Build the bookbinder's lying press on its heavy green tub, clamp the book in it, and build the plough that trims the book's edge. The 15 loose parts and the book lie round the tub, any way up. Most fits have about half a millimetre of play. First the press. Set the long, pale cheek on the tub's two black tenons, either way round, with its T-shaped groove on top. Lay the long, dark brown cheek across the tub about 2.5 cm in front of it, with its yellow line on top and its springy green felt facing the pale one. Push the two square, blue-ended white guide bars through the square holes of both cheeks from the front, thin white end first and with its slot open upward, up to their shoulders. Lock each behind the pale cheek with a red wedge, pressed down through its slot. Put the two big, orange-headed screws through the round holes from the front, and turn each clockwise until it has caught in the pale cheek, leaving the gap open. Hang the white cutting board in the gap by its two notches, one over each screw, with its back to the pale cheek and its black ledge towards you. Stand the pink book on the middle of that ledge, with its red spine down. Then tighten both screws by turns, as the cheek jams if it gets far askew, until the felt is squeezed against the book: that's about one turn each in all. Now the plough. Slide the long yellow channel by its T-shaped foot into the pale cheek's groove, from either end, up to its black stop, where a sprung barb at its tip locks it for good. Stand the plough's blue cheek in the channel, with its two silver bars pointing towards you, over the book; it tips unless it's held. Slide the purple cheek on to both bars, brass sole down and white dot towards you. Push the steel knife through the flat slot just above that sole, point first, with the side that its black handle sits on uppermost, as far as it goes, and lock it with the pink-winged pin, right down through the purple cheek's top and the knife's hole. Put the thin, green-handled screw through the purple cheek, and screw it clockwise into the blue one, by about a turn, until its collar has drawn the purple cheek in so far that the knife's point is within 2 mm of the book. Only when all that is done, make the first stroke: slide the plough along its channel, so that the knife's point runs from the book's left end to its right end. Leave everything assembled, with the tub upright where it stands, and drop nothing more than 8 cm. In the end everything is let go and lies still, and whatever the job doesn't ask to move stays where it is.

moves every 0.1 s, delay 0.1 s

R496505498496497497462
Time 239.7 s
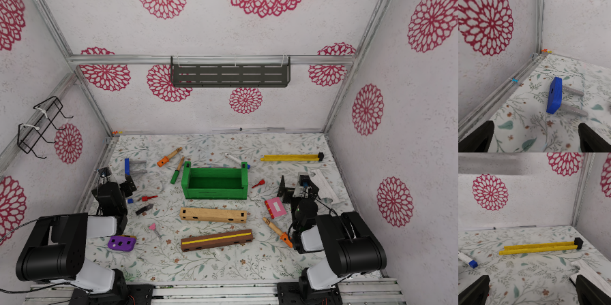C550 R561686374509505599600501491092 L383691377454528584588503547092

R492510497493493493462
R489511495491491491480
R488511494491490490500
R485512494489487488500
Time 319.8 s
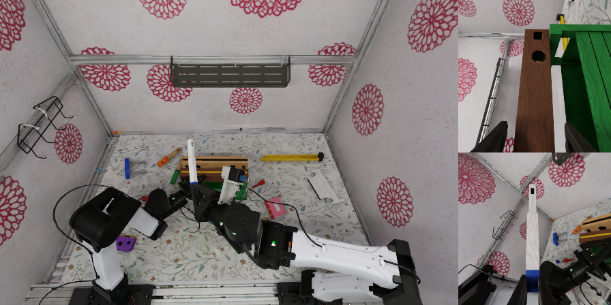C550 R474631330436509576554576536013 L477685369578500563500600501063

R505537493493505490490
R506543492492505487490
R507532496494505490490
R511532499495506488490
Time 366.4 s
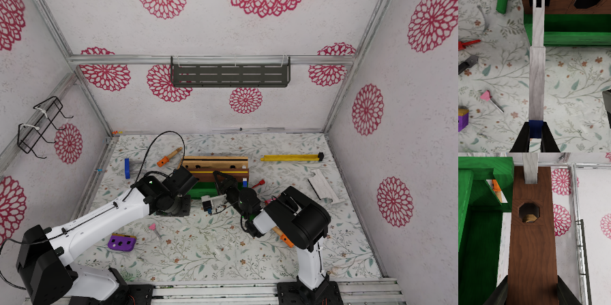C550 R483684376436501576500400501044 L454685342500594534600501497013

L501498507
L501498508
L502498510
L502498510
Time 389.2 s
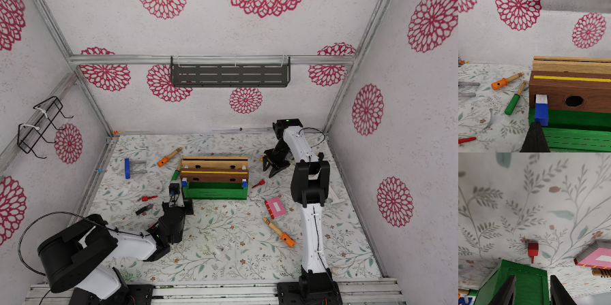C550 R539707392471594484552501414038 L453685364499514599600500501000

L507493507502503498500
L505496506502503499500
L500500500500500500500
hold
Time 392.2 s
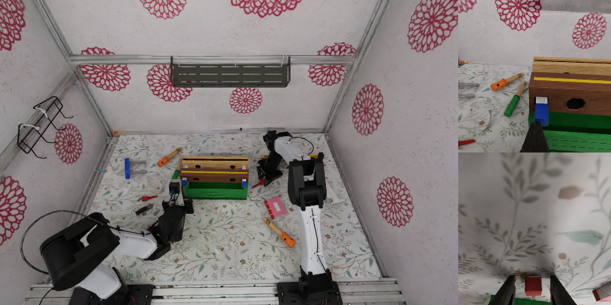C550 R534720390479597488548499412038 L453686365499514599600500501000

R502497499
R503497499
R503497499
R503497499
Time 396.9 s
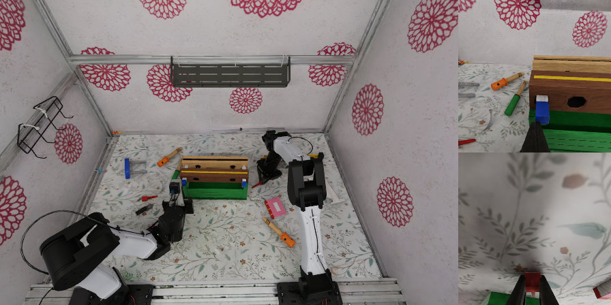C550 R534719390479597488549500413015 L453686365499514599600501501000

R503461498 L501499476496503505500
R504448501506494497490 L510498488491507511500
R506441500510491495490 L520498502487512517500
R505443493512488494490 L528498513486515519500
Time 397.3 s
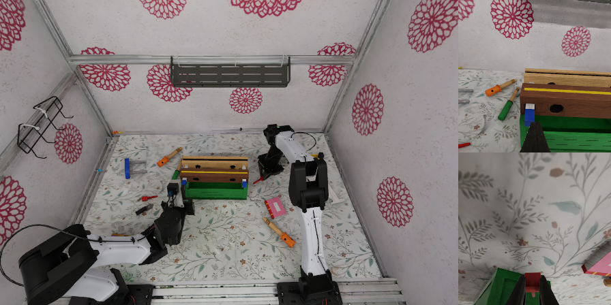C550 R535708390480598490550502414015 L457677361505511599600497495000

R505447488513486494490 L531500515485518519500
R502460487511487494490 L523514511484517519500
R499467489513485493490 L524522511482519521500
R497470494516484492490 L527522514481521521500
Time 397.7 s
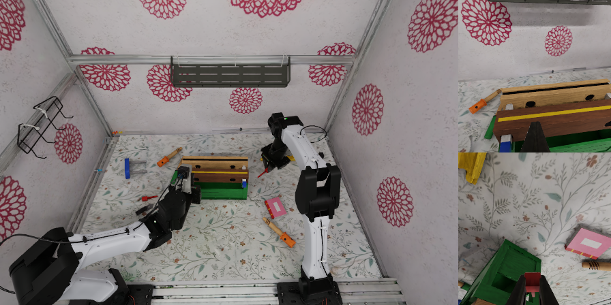C550 R537690386485599503559511420015 L466668367519517597598504481000

R496471499519482490490 L529516518481524519500
R494468505522481490490 L530517519481526518500
R493470510523481489490 L527523518480528517500
R492473512523482489490 L526525516480529515500
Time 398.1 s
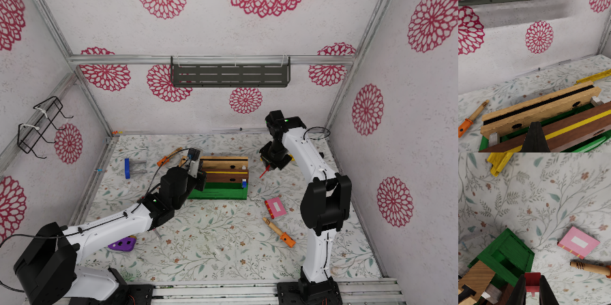C550 R536680382492598516572517433015 L475661376535527590592510461000

R491475516523483488490 L524526517480529513500
R490474518523483488490 L523527517481530511500
R489471520524484488490 L521529519482530508500
R488470520525485488490 L518531520483531505500
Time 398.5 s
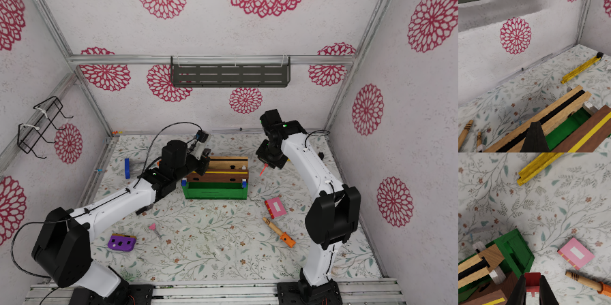C550 R533672382497594534584521450015 L481658387553537576579511440000

R487467520526486488490 L514534520484529502500
R485465521527486488490 L511535518486527500500
R485462522528487488490 L508533515488522499500
R484461522528488488490 L506531513490518499500
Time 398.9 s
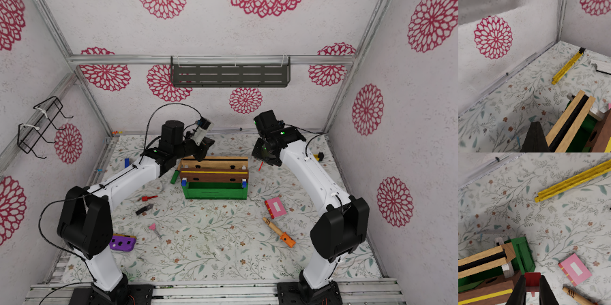C550 R530664383500585552593520468015 L483660399569541560563506423000

R483460521528490488490 L505526504491513500500
R482459521529491488490 L504524497492509501500
R481460522530492488490 L503522492492506502500
R481460522530493488490 L502522493492504502500
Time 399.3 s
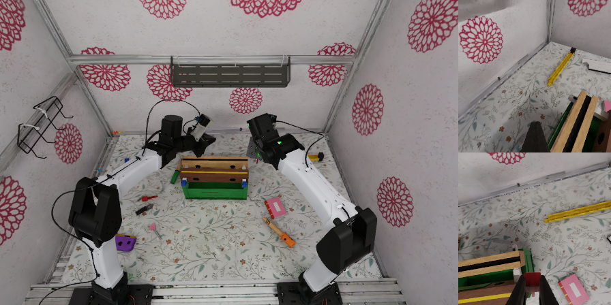C550 R525656385502572569598514484015 L484662403576539552555503417000

R478470529530494489490 L501523494492503502500
R475480535530495489490 L501523495492503503500
R476496536527497492490 L500522496493502503500
R478503534524498495490 L499518498494501502500
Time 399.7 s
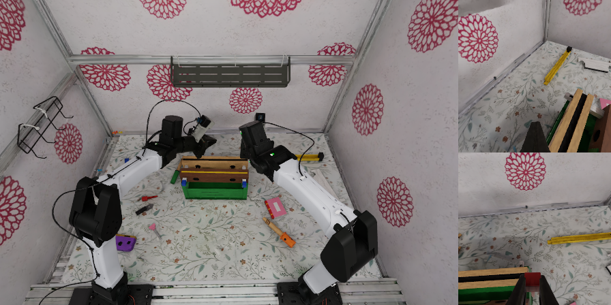C550 R520653389503555583600503494015 L485664401577541549553501415000

R480506531521499498490 L499509498497500501500
R482503527517499499490 L499502499
R484502521514499501490
R486500516511499503490
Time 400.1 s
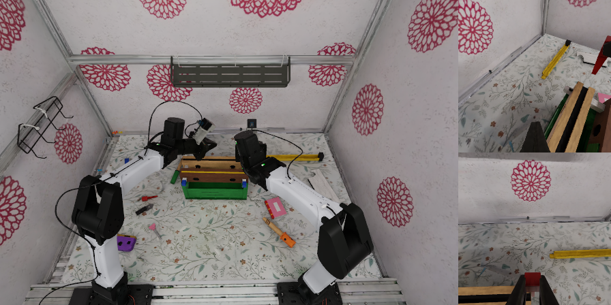C550 R516658394504544590600498497015 L485667401577544546552498415000

R488502512509500503490
R489504510507500503490
R489506510505500502490
R490508509504499502490
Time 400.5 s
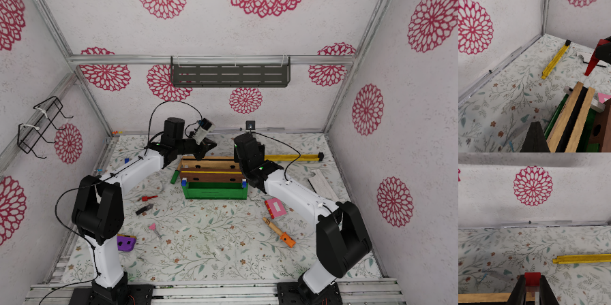C550 R515659396503540592600500497015 L485667401577544546552498415000

R490509509504499502490
R491509508504499502490
R491506509504499502490
R490503509504499502490 L500497501
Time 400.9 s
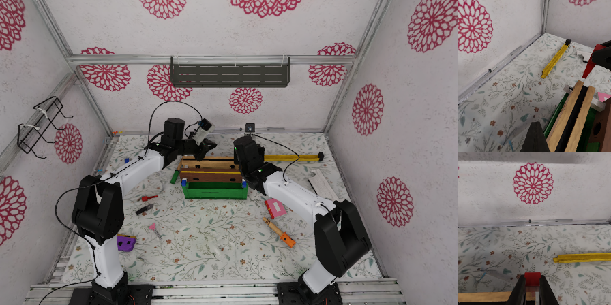C550 R515662396503540592600500497015 L485668401577545546552498415000

R490501509504499502490 L500497501
R491501509504499502490 L500497501
R490501508504499502490 L500497501
R491502508504499502490 L500497501
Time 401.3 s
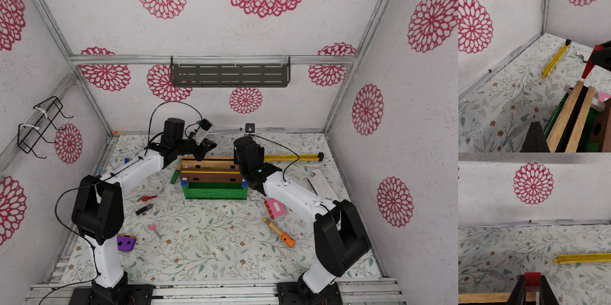C550 R515662396502539592600500497015 L485668401577544546552498415000

R492502507503499501490 L500498500
R494499504 L499498500
R497496503
R498495501
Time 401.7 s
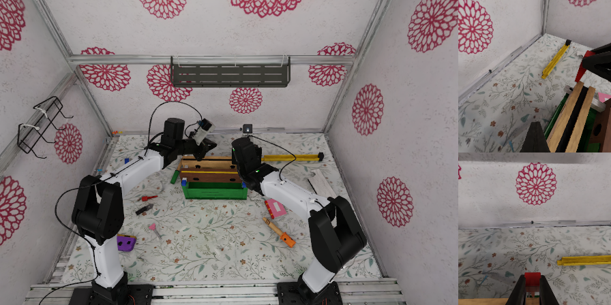C550 R513664398501538593600501498015 L485668401577544546552498415000

R500497501
hold
hold
hold
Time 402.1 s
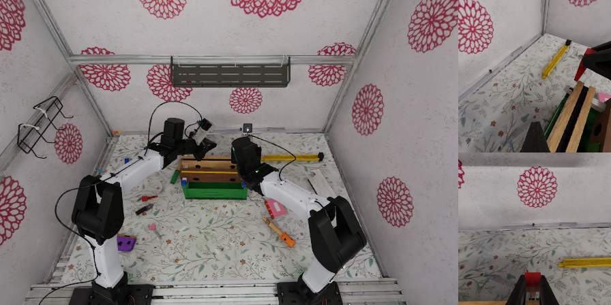C550 R512663398501536593600501498015 L485668401577544546552498415000

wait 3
R498503500500499501490
R495506500500498501490
R495510500499497501490
R494514499499497501490
R495515499498497501490
R495513499499497501490
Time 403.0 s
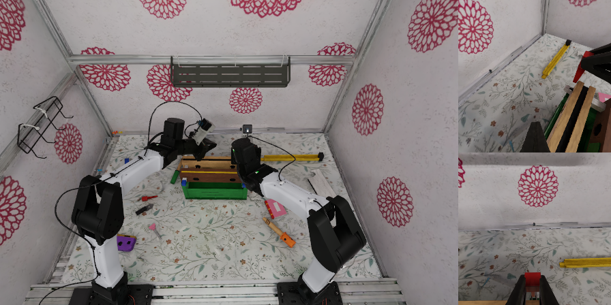C550 R512664398500537593600502499015 L485668401577544546552498415000

R496511499
R498510499500499501490
R500510499500501500490
R501508500
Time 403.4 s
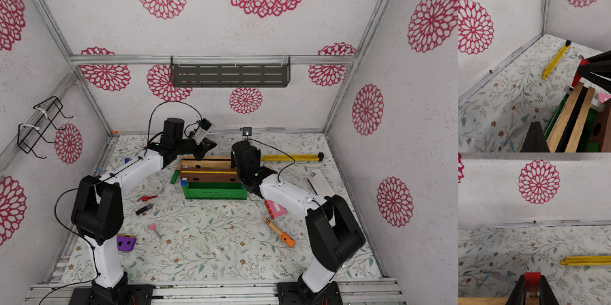C550 R512667398500537593600502500015 L485667401577544547552499415000

R501507500
R501505500
R501505500
R501505499
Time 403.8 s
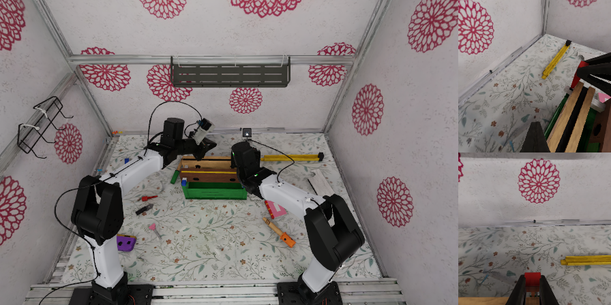C550 R512668398500537593600502500015 L485667401577544547553499415000

R501505499
R501505499
R500503500
hold
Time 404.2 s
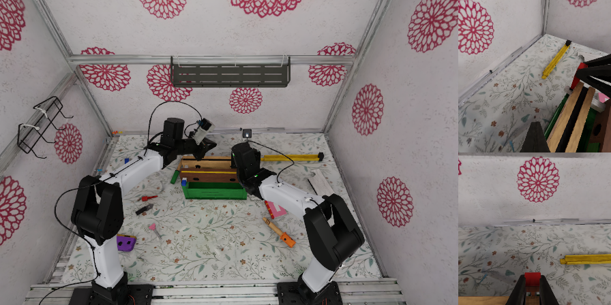C550 R512669397500537593600501499015 L485667401577544547553499415000

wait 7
R500501500
R501501500499499500490
hold
hold
R500501500
hold
R500502500
R500502500
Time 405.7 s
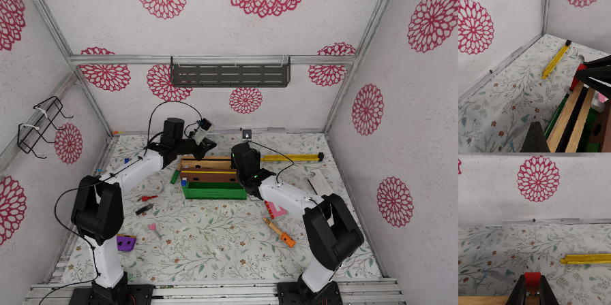C550 R512669397500537593600501499015 L485667401577544547553499415000

R499502499
R499502499
R499502499
R500503500
R500502500
R499505500
R499508500
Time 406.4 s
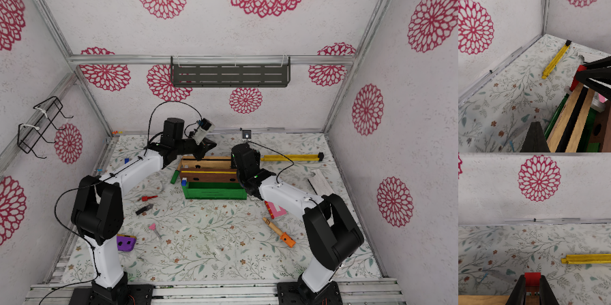C550 R512670397499537593600502500015 L485667401577544547553499415000

R499508500
R499510500
R499513500
R499514500
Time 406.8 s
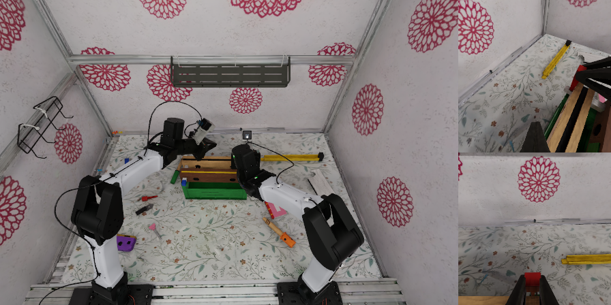C550 R512670397500536593600502500015 L485667401577544547553499415000

R499513501498500499490
R499512500
R499512500
R500513500498500499490
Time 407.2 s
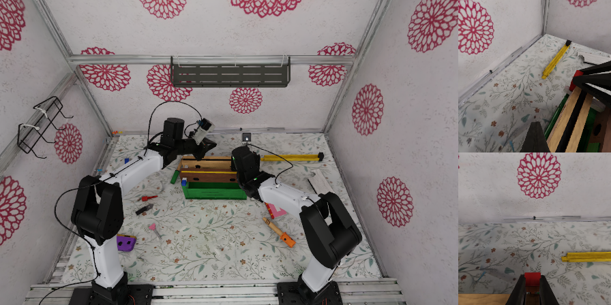C550 R512673397500537593600502500015 L485667401577544547553499415000

R500511500
R500512500
R500513499497500499490
R501512499
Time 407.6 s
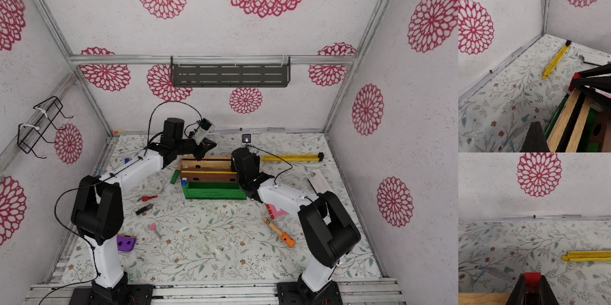C550 R512675397500538593600501500015 L485667401577544547553499415000

R501514498497500498490
R501515497496500498490
R502518496495500497490
R502520496494500496490
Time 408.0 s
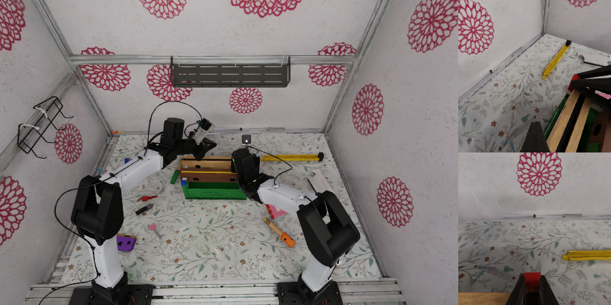C550 R512676397500538593600501500015 L485667401577544547553499415000

R503522495493499496490
R503525494492499495490
R503527493491499495490
R503529492490499494490
R504530492490499494490
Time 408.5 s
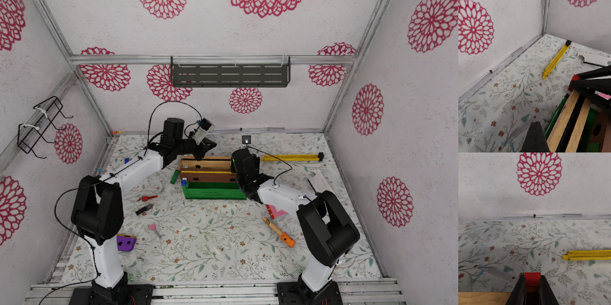C550 R512676397500538593600501500015 L485667401577544547553499415000

R505532491489499493490
R505535490488499492490
R505538489487499492490
R505539489487499492490
R506538489487499492490
R506537490488499493490
R506537490488499493490
R500500500500500500490
R500500500
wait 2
R500502500499500500517
R499502500499500500516
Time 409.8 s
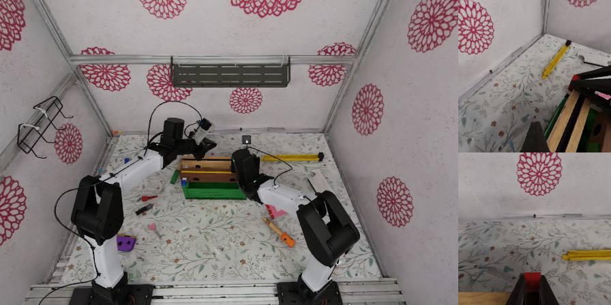C550 R512676397499537593600502500016 L485667401577544547553499415000

R500502500499500500514
R500501500
hold
hold
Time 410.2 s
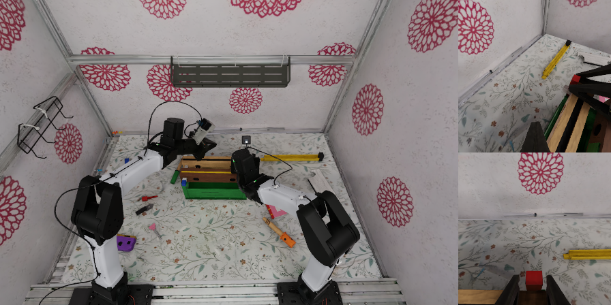C550 R512677397499538592600502501030 L485667401577544547553499415000

R500494487 L494498499496497499536
R500490473500500499500 L487496498492494498536
R495477467499496499500 L484497498490493498523
R491463467498493500500 L482499497490492499500
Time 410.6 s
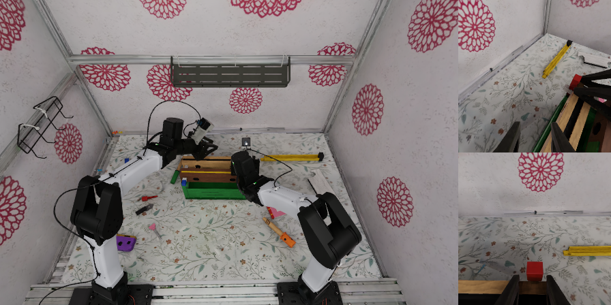C550 R511677393498540592600501502030 L483667401576545547555496416035

R489455474498491501500 L485501497490493499500
R490452479495487499500 L483506496488492499500
R489451480491483497500 L480508497487491499500
R485461481487479496500 L477509496486490499500
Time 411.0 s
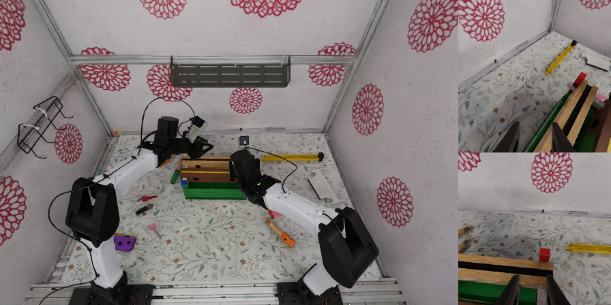C550 R508666386490544589599501511030 L478667401573548549560488421035

R482473480484476495500 L477508495485490499500
R480486481483475495500 L474507493484488498500
R479493483482474495500 L472506493482487497500
R474500489482473497500 L468507492480485497500
